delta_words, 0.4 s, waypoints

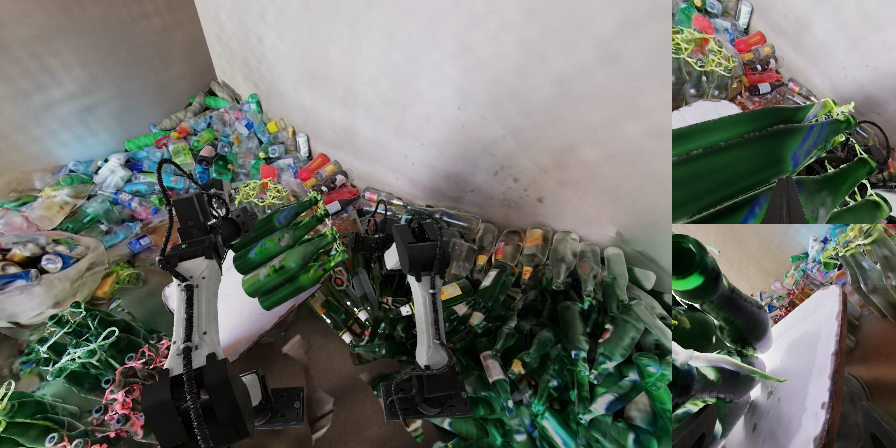R 4 770 570, -98 6 20, 16 79 59, 92. L -202 541 472, 33 46 82, 86 -51 -5, 0. Camera 827, 1 77 64, 100 -1 0

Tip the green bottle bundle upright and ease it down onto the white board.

R left 13 up 12 near 8 tipnear 5 cw 1 tipright 3 open 2 L right 0 tipaway 0
